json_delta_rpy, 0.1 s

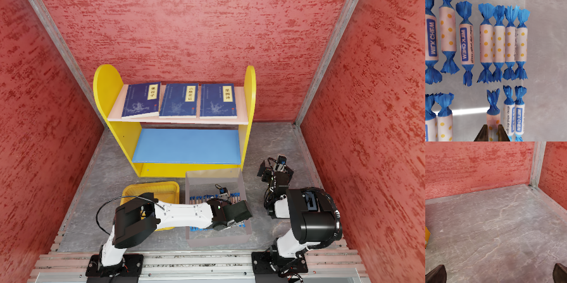R 372 -344 115, 95 -21 -23, -23 -97 -5, 93. L 169 -146 38, 36 -30 -88, 8 -94 35, 10. Camera -118 -62 887, 63 0 -77, -1 -100 -1

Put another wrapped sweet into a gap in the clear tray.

{"left": {"position": {"x": -0.1, "y": 0.0, "z": 0.6}, "grip": 0.06}}
